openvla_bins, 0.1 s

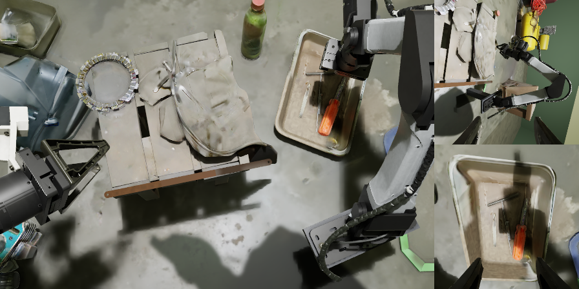R 287 -182 956, 7 3 100, 96 27 -7, 59. L -158 19 527, 69 -41 60, 41 -46 -79, 60. Camera 1054, 0 -26 -97

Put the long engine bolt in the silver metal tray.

done
